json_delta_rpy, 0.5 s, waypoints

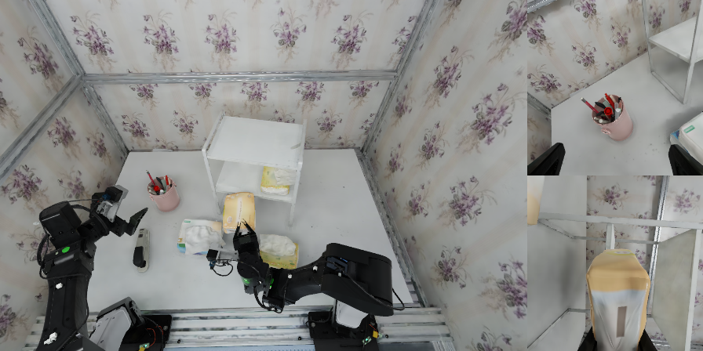R 243 -8 182, 98 22 -4, 2 7 100, 25. L 293 321 242, 88 -36 -32, -45 -83 -31, 93. Camera -133 -61 870, 64 -2 -77, -2 -100 1

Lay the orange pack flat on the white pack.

{"right": {"position": {"x": -28.5, "y": 115.3, "z": -29.2}, "rotation": {"roll": 7.9, "pitch": 3.0, "yaw": -1.6}, "grip": 0.21}, "left": {"position": {"x": 0.0, "y": -0.1, "z": -0.1}, "rotation": {"roll": 0.0, "pitch": -0.1, "yaw": -0.1}}}
